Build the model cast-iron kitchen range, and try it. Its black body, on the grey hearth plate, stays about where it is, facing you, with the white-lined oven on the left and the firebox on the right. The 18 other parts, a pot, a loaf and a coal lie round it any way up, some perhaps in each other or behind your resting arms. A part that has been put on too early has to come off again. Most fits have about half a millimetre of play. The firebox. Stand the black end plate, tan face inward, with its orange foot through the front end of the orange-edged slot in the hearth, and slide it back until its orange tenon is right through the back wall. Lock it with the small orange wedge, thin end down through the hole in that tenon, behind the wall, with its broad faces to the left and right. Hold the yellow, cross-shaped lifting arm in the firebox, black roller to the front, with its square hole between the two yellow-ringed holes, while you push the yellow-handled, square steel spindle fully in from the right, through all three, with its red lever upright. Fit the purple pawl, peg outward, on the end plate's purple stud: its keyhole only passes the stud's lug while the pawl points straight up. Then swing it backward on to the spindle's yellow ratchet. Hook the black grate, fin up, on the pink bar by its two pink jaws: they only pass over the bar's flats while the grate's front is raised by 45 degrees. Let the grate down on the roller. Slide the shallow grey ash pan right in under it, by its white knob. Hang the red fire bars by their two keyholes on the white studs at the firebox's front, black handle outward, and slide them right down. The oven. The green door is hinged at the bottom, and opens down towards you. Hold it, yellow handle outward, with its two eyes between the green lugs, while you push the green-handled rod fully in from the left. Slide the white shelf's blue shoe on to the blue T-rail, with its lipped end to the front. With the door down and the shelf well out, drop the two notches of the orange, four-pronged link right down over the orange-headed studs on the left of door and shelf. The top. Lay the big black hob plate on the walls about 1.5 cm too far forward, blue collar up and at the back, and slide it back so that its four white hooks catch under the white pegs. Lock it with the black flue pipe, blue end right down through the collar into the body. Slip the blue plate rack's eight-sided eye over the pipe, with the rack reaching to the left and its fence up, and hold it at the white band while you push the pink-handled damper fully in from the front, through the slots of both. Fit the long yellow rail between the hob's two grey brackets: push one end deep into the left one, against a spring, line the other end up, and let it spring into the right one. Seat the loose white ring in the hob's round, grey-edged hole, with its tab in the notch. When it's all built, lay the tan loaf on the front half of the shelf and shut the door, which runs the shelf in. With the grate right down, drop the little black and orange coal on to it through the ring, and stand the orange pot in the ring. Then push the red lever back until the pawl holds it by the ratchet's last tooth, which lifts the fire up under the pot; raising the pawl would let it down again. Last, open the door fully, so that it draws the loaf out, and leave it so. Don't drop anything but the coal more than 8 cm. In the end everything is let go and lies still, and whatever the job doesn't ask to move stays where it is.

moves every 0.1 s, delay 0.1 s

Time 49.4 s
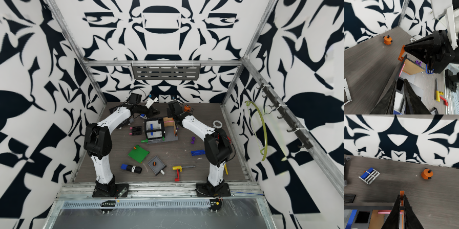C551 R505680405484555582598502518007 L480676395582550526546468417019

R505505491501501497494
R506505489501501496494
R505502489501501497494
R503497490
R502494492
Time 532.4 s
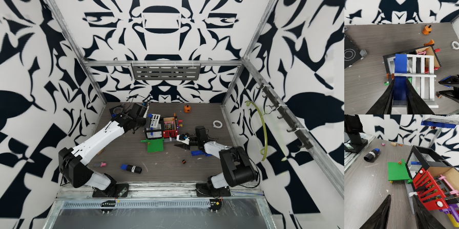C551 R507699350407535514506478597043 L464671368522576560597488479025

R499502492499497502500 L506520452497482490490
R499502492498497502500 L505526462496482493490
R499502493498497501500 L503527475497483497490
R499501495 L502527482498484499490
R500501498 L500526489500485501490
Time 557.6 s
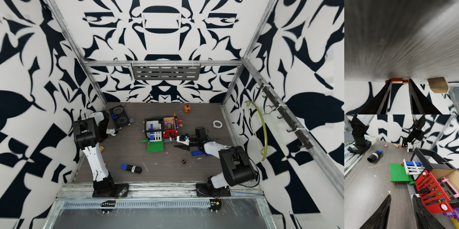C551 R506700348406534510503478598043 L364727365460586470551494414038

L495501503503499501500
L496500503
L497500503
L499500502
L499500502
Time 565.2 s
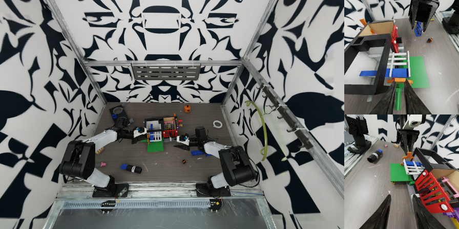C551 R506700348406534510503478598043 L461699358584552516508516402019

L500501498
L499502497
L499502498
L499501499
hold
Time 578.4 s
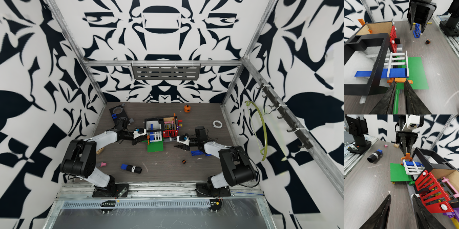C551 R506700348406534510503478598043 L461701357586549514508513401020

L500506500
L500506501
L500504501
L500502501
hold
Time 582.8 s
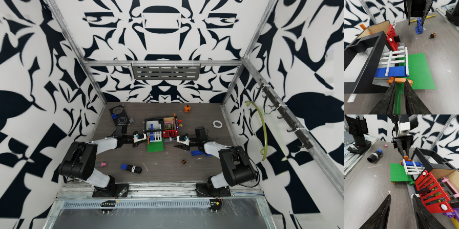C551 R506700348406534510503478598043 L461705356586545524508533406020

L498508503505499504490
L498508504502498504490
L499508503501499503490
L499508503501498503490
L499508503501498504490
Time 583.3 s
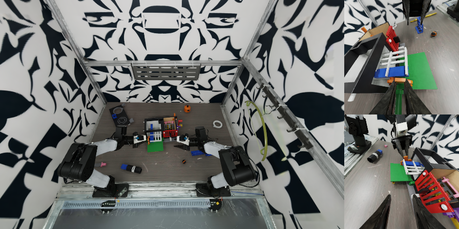C551 R506700348406534510503478598043 L461705356586544526508538408020

L499507504501498504490
L499507504501498504490
L499507503500499503490
L499506503
L499503502
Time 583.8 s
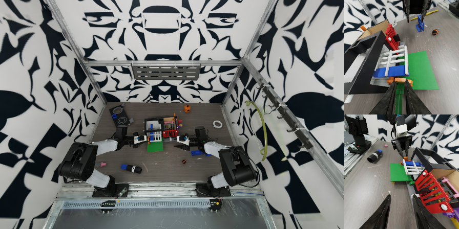C551 R506700348406534510503478598043 L461706356585546527508539408020

hold
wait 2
L499500500500500501514
L499500501500500501510
L500499501500500500508
L502493502502501497500
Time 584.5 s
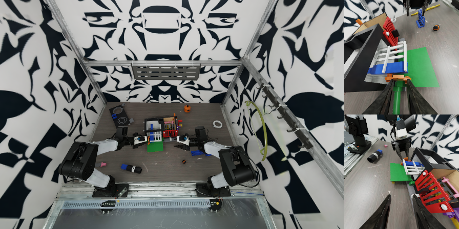C551 R506700348406534510503478598043 L460709356583550527508537407030

L503491502503501496500
L504490502503502496500
L504491502503502496500
L503492501502502497500
L503493501502501497500
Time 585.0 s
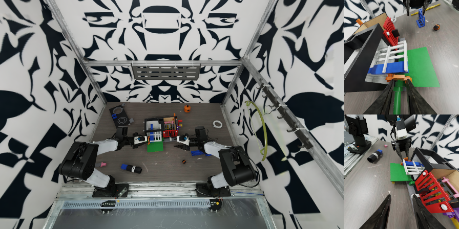C551 R506700348406534510503478598043 L460708356583549527508538408029

L502495501
L501496501
hold
hold
hold
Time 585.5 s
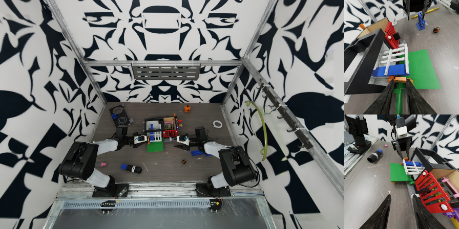C551 R506700348406534510503478598043 L461707357584546527508539408029

hold
L493501486496503501500
L487501472493507501500
L477496474492504502500
L473492480493500502500
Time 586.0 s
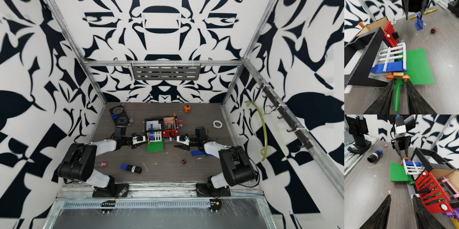C551 R506700348406534510503478598043 L458707354584547525508536407029

L468492495488490504500
L465495506483482506500
L459497522479472508500
L452500535476464509500
L447501542475457509500
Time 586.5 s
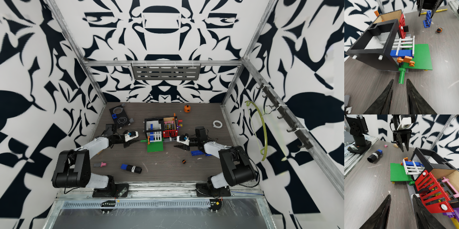C551 R506700348406534510503478598043 L444701358577554535525525406029

L444503546475453508500
L442508545476450506500
L439511544477449505500
L437510542481447503500
L436508542484446502500
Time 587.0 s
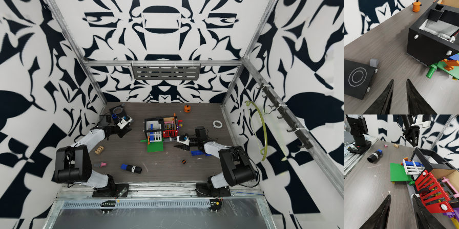C551 R506700348406534510503478598043 L425698377548568555570508429029

L435507540488445501500
L434505540492444501500
L433504538497443501500
L433502537500443501500
L436502537504444501500
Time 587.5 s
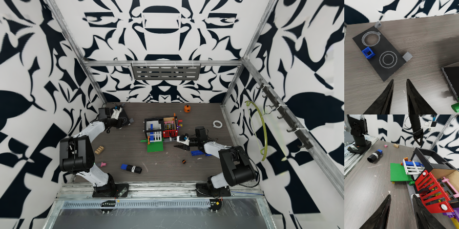C551 R506700348406534510503478598043 L404700393511575565599500484029

L439501536507446502500
L449505534508453503500
L457509532509460503500
L471517526505472504500
L482525521501483504500
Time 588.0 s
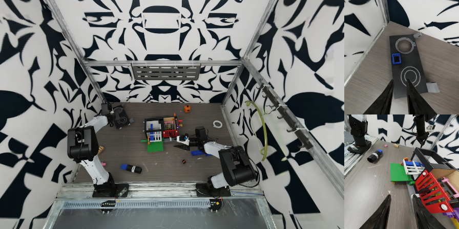C551 R506700348406534510503478598043 L387703406476572565593497537029

L490518513500490504500
L495509508500494505500
L496500505501496505500
L497498505501497505500
L497498504501497505500
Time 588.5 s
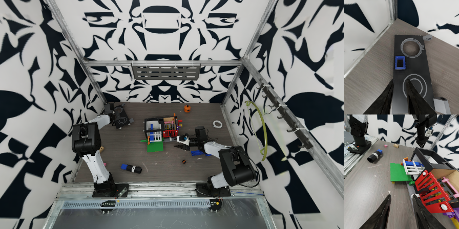C551 R506700348406534510503478598043 L384709409471573562589496546029

L497499504500497505500
L498500503500498504500
L498502502499499503500
L498503499
L498503499
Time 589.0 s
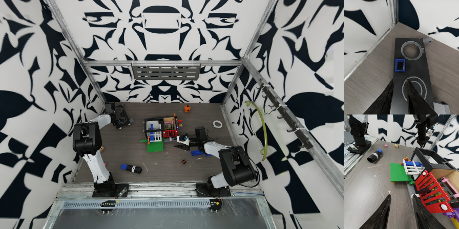C551 R506700348406534510503478598043 L383708410467571562588499548029

hold
hold
hold
L501500500500500500523
L500500500500500500523
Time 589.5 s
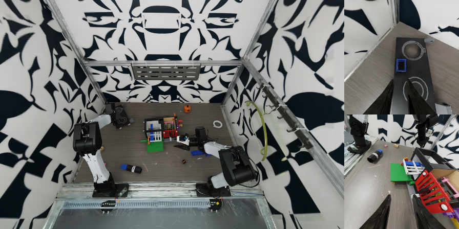C551 R506700348406534510503478598043 L383708410466571562587500549034

L501500500500500500513
hold
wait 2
L495506507501500500500
L490511514502500500500
L490510513
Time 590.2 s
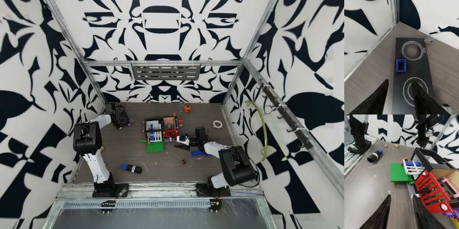C551 R506700348406534510503478598043 L383709411466571562587500549051

L490512512
L488509510501499499500
L487508512
L490506508
L492507505
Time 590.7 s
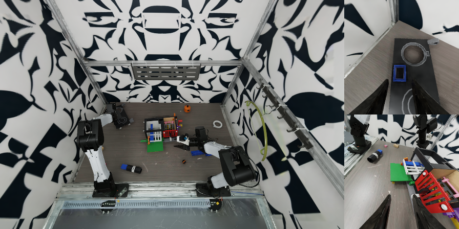C551 R506700348406534510503478598043 L380714416465571561587500549051

L493506504
L492506506
L491507506
L492507506
L492507505
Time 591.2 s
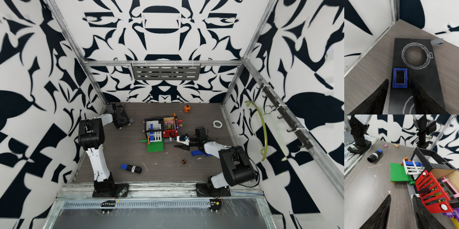C551 R506700348406534510503478598043 L379717418465571561587500550051

L493505504
L494502503
L495500502
L496499501
L496500501
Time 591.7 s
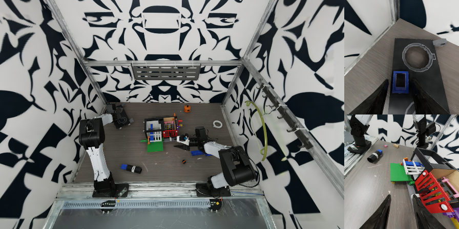C551 R506700348406534510503478598043 L378719419465571561587500550051

L496500500
L497501500
hold
hold
hold
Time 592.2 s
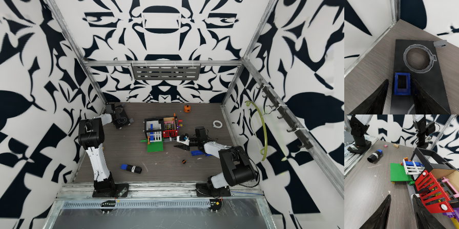C551 R506700348406534510503478598043 L377718419466570562587499549051

hold
L503502500
L505503501499500500500
L505504501
L504502501
L502500501
L502499501
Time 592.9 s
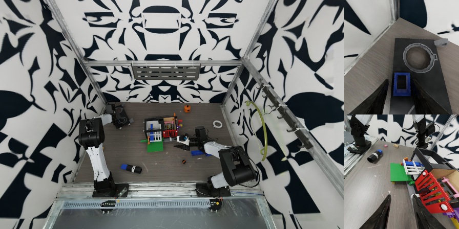C551 R506700348406534510503478598043 L377720419466571562587499549051

L503499501
L503500500
L502500500
L502501499
L502501499
L502502498
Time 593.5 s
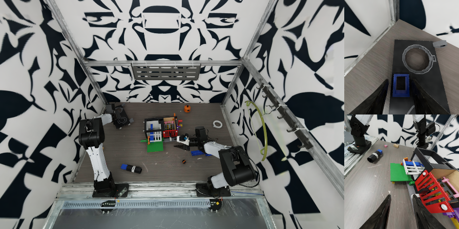C551 R506700348406534510503478598043 L377719420466570562587499549051

L500502498
L499501498
L499501498
hold
hold
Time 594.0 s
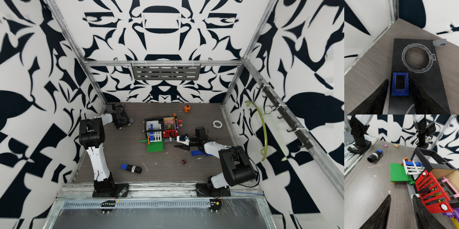C551 R506700348406534510503478598043 L378719419466571562587499549051

L499500499500499500460
L499501499500500500460
L500501500499500500466
L500500500499500500470
L500501500499500500470
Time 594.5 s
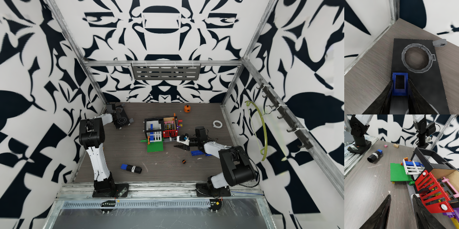C551 R506700348406534510503478598043 L378719419465571562587499550030

L500501500499500500470
hold
hold
hold
hold
hold
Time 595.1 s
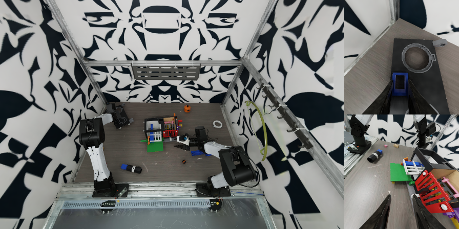C551 R506700348406534510503478598043 L378719420465571561587499550030

R505495496491502498500 L503495494496502499490
R509489491483504496500 L507489488493503497490
R512464502487507497500 L519482487491509493490
R513441515494509499500 L530475487490516489490
R517426527501513501500 L548457489491525485490
R521423532504514502500 L562442493495532482490
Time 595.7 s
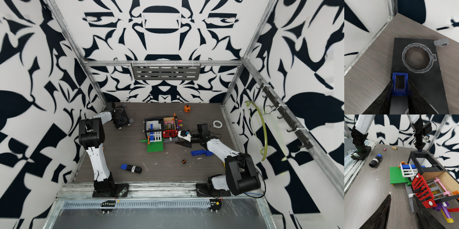C551 R509687350407535513507483598043 L380717418471578556589500546030

R526428534508516502500 L575428494499537480490
R528431537511516503500 L581417496504539479490
R527458528507515502500 L583411493507540480490
R525480520503513501500 L583412488508541480490
R517495510500509500500 L583420480508543482490
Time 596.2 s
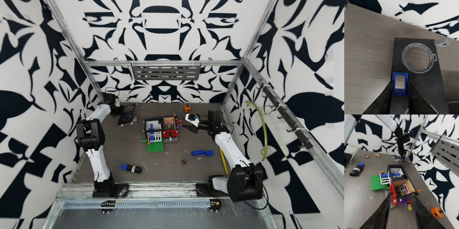C551 R518661364410528534526470592043 L404701416511585552598482509030

R509497506500505500500 L584427474507544483490
R504496503 L584434468509546485490
R503496502 L583436465510547487490
R503496502 L582443464513549489490
R503496502 L581447464516550491490
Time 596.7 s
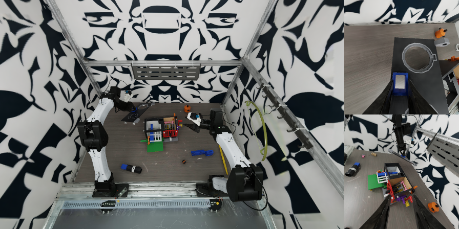C551 R521661366412529538529471591043 L433684409546580539587469462030

R502496501 L578457466517548493490
R502496501 L575468467517546495490
R501496500 L566477471516541496490
R501497500 L558483473515537496490
R500498500 L548485476514531496490
